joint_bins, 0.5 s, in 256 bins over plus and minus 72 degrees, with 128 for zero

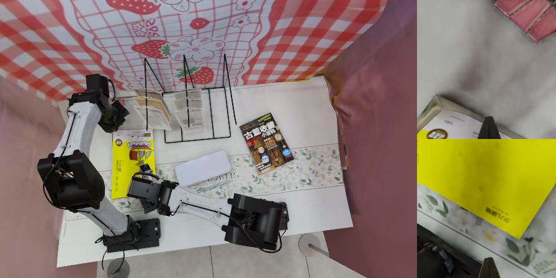R joints 70 101 62 -29 -13 55, 98 146 51, -9 42 -90, 27 -86 -43, 0. L joints 2 117 88 -57 1 -35, 399 239 49, 6 -2 -100, 60 -80 5, 0. Camera 101 -53 910, 22 -3 -98, -12 -99 0

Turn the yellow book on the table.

128 128 128 128 128 128 0 128 128 129 128 128 128 0
